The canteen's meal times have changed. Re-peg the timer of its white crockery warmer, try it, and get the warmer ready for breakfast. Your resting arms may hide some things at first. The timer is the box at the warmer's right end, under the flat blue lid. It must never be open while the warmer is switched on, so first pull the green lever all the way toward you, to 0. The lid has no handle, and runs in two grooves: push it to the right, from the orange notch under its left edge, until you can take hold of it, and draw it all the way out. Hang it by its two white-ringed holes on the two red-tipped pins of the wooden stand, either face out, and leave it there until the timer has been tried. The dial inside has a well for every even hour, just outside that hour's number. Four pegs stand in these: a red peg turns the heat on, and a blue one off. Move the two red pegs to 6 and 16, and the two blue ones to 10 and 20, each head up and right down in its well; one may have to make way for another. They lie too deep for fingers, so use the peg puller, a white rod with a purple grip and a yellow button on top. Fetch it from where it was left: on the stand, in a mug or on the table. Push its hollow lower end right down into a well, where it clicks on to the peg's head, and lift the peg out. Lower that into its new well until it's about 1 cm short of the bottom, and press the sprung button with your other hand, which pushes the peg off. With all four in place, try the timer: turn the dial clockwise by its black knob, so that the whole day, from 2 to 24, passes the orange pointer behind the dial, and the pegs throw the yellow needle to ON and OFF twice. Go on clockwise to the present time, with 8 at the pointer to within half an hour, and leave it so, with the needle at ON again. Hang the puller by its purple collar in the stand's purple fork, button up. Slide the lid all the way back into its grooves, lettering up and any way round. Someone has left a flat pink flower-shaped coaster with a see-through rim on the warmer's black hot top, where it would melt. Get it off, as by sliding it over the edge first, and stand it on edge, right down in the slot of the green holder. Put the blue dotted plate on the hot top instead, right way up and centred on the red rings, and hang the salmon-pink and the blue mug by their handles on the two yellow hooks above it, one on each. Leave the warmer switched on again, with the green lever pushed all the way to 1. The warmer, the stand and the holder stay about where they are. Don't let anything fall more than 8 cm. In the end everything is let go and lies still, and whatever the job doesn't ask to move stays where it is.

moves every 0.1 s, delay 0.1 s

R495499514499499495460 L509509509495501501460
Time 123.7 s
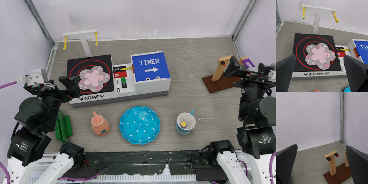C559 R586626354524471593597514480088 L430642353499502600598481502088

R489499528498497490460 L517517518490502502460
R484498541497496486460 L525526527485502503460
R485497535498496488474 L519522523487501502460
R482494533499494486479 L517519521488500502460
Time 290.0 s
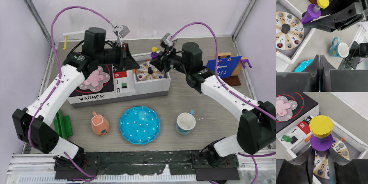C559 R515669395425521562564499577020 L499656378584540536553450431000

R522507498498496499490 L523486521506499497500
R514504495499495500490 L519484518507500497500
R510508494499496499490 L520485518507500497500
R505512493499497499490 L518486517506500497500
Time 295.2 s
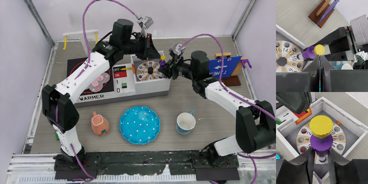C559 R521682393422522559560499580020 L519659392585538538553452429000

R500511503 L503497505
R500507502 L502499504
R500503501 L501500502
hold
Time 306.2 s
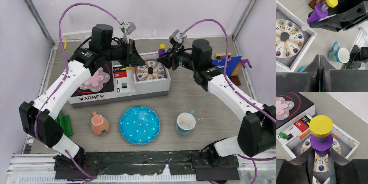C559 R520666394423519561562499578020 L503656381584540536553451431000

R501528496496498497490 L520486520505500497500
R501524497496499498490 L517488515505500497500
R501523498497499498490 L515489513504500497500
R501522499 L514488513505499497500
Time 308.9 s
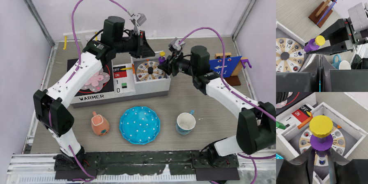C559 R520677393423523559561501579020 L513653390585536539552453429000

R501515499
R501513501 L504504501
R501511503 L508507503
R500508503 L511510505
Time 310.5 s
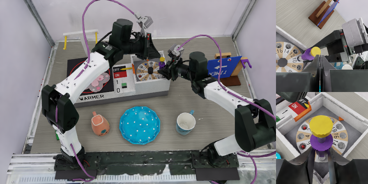C559 R520685393423525559561501579020 L519658392585537538552453429000

hold
hold
L505506502
L510511504
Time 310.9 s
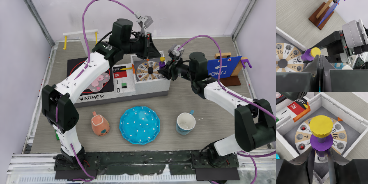C559 R521685393424524560562500578020 L519658393585536539552453429000

L511517505
L510521504
L505522503
L501525501
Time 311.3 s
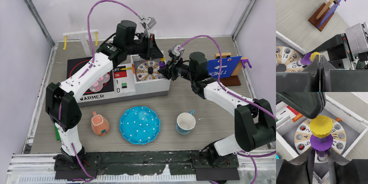C559 R521685393424524561562500578020 L522662394585535539552453428000

L499527500
L499525499
L499521498
L498519497
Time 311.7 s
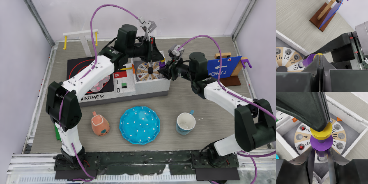C559 R521685393424524561562500578020 L523666395586533539551453428000

R500499499 L497521496497500502500
R500498499 L496522496497500503500
R500497499 L496525495496500503500
R500495499 L495527494496500504500
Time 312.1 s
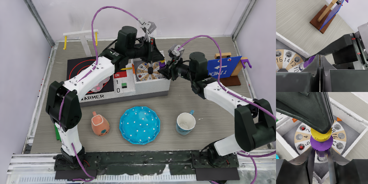C559 R521685393424524561562500578020 L523667395586532540551454427000

R500495499 L495525494496500504500
R500495499 L495524494495500504500
R500495499 L494524493494500505500
R500495499 L494524492494500505500
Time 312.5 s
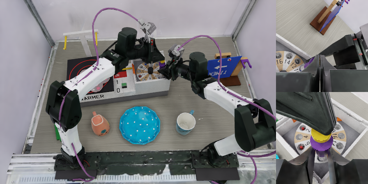C559 R521685393424524561562500578020 L524667396586530540550454427000

R500495499 L494524492494500505500
R500495499 L494524492494500505500
R500495499 L494523492493500506500
R499496499 L494523492493500506500
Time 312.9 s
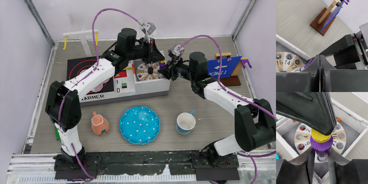C559 R521685393424524560562500578020 L524667396587528541550455426000

R499496499 L494523492492500506500
R500496500 L494522493492500506500
R500496501 L495521494493501506500
R501496502 L496521495493501506500
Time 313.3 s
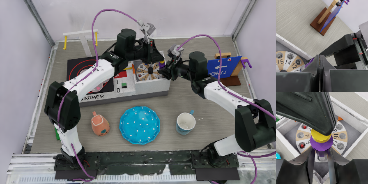C559 R520685393424525560562500579020 L523667395587528541550455426000

R500496501 L496520495493501506500
R500496501 L496520495493501506500
R500496501 L496520495493500506500
R500496501 L496520495493501506500
R500496501 L496520495493501506500
R499496501 L496520495493501506500
R500496501 L496520495493500506500
R500496501 L496520495493501506500
R500496501 L496520495493501506500
R500500500500500500490 L500500500500500500500
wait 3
L498494498498500502500
L496487496496500503500
R500490500 L493478495495500504500
R500479500 L491471494495500504500
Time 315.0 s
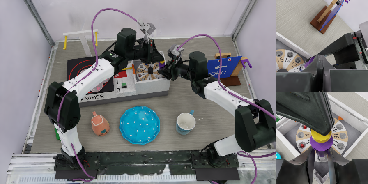C559 R520685393424526560562501579020 L522667394585534540552453429000

R500469501 L484459492498501502500
R499459502 L477448492501501500500
R490461500504500501490 L470449486504501498500
R480468495504499502490 L464447481507501495500
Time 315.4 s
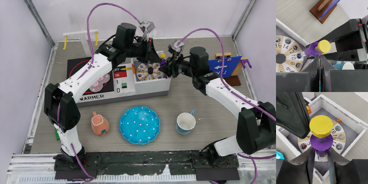C559 R521674394425524561563499578020 L517667390581547535557450435000

R479490492 L470439483512502492500
R471508490496499499490 L471439479515503489500
R467513494495500499490 L473445479516504489500
R469511497496501499490 L476457481514504490500
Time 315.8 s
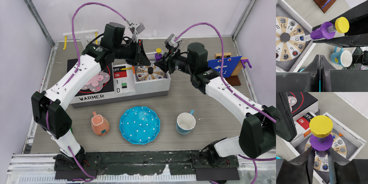C559 R513668390423522560561497579020 L505662382580549535559449437000

R465511505497501499490 L475457482514504490500
R465512513497502499490 L475455482515504489500
R468513516497502499490 L477456483515504489500
R471512516497502499490 L478456483516504489500
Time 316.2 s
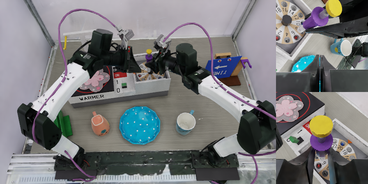C559 R503668391423523559560497580020 L495663375580549535559448438000

R477511515 L481456485517504490500
R480509514 L483459487516504491500
R482511511 L486460490515504491500
R486513508 L493461496515504491500
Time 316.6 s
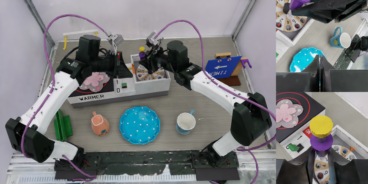C559 R498668394424524560562497579020 L488661369580548535558448438000

R489517506 L499463500515504491500
R491519505 L503464504515504491500
R492518504 L504463506515504492500
R492521503 L504461507516503491500
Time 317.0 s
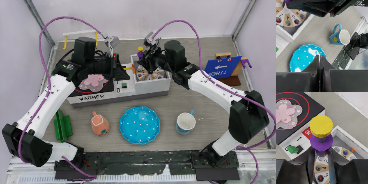C559 R497669395424523561562497578020 L486661367581548534558447438000

R493525502 L504460507516503491500
R493530502 L505461508516502492500
R494535501497499499490 L505464509515502493500
R494538500496499498490 L505471510513501494500
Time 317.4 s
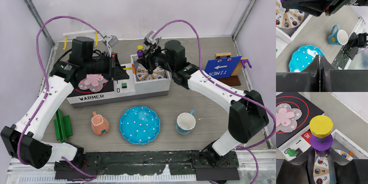C559 R496668396424520561562496578020 L486656366583543535554449434000

R495536500495499498490 L504481509509501496500
R495531500496499498490 L503491508506500497500
R495528499496499499490 L502496506503499499500
R495528499496499499490 L501499504
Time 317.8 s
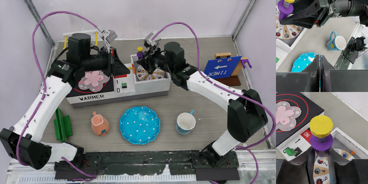C559 R496670396424521561562497578020 L488651368585536537551452429000

R495529499496499498490 L500502502
R496529498495499498490 L500503501
R496527498495499498490 L500503501
R497518498497499499490 L500503501
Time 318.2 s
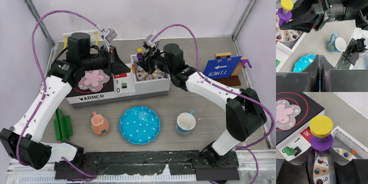C559 R496676396424524561562498578020 L488651369586535538551453428000

R497505498 L500503501
R498496499 L500503501
R499493500 L499503501
R500495500 L499503501
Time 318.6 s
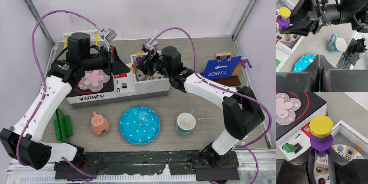C559 R495678396424524560562499579020 L488651369585536538552453429000

R501497500 L499503501
R501497500 L500503500
R500497500 L500502500
R500497500 L500502500
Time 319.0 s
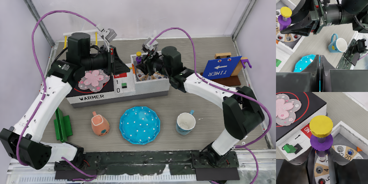C559 R495678396424524560562499579020 L487651369585536539552453429000

R500497500 L500502500
R500498500
R500497500
R501497500
R501498500
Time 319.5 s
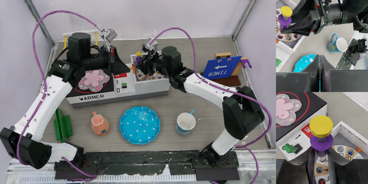C559 R495678395424524560561499579020 L487652369585536539552453429000

R501498500
R500501502
R500504504
R500505504
R500508505
R499511504
R499515504
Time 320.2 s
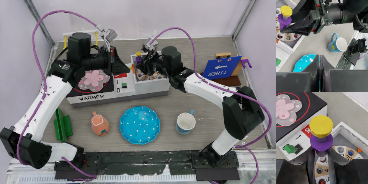C559 R495677396423523560561499579020 L487652369585537538553452429000

R500519503
R501522503
R501522502497501498490
R501519502497501498490
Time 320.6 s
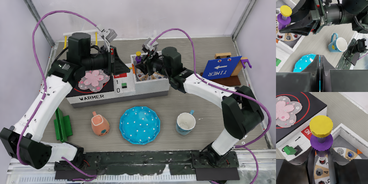C559 R494678396423522560561498579020 L487652369585537538553452429000

R501516502
R502516503
R502516502
R501515502
R501511501
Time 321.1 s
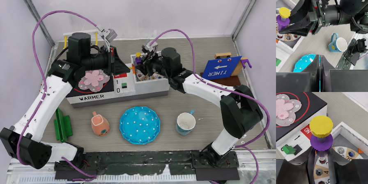C559 R494681396423524559561499579020 L487652369585537538553452429000

R501504501
hold
R501498501
R501498501
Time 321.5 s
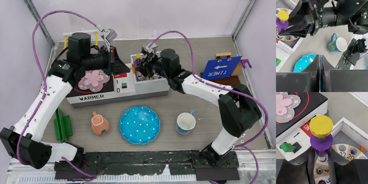C559 R494683396423525559561499579020 L487652369585537538553452429000

R501498501
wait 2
R501500500
R501501500501499501490
R501503500
R501504500
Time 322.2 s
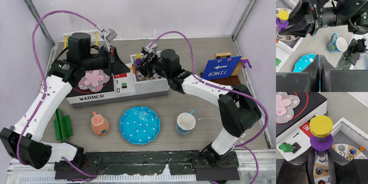C559 R494683396424524560562499579020 L487652369585537538553452429000

R501505500
R501507500
R501509500
R500510500
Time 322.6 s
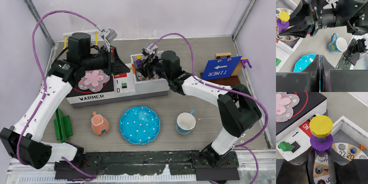C559 R495685396424524560562499579020 L487652369585537538553452429000

R499510501
R499512501
R500510500
R500508500
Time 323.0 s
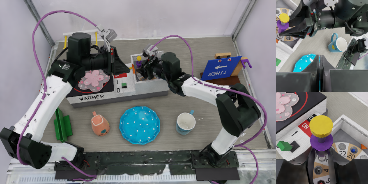C559 R495686396424523560562499579020 L487652369585537538553452429000

R500506500
R500505500
R500505499
R500506499
R500505499
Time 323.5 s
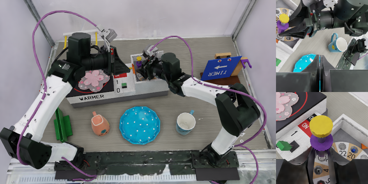C559 R495686396423522560562499579020 L487652369585537538553452429000

R500505499
R500505499
R500505499
R500505499
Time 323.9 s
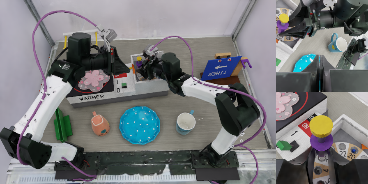C559 R495687396423522560561499579020 L487652369585537538553452429000

R500503499
hold
hold
hold
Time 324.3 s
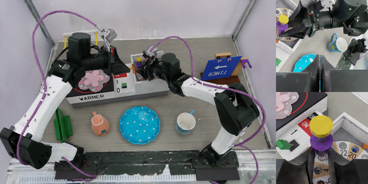C559 R495688396423523559561499579020 L487652369585537538553452429000

R499494500501500501490
R498487502
R498481502502500502490
R498474502503500502490
R498469502503500502490
R498463502503500502490
R498455502504500503490
R498447502505500504490
R499442500504500503490
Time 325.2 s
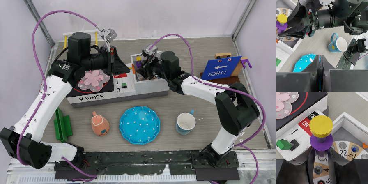C559 R495687397423526559561500579020 L487652369585537538553452429000

R501441498503500502490
R501448497503500502490
R501458497503500502490
R501469497503500503490
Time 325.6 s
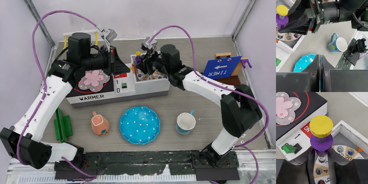C559 R495678396423527558561501579020 L487652369585537538553452429000

R500472499504500503490
R499470500505500504490
R499468500506500504490
R499469500506500504490
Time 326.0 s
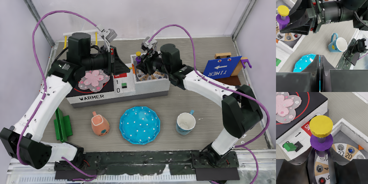C559 R495679396424529558561501579020 L487652369585537538553452429000

R499473500505500504490
R499482500504500503490
R499495501
R499505501
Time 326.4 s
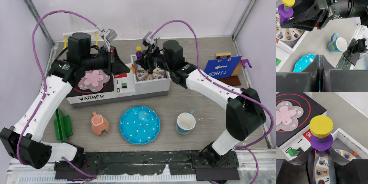C559 R495670396423523559561499579020 L487652369585537538553452429000

R499506502
R499506502
R499506502
R499506501
R499506501
R499506501
